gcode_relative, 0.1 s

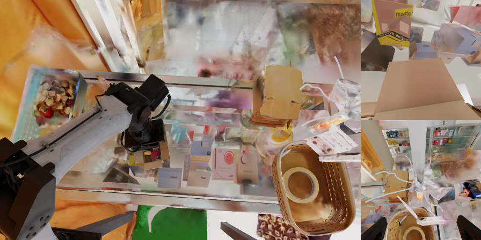R 270 -356 315, 85 -1 -53, 0 -100 1, 95. L 286 99 31, -21 -19 -96, 26 -96 13, 16. Camera 164 7 739, 28 3 -96, 11 -99 0

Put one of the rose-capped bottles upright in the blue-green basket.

T2 G91 G1 X0.4 Y-0.2 Z0.5 A0.0 B0.0 C0.0 S15.7
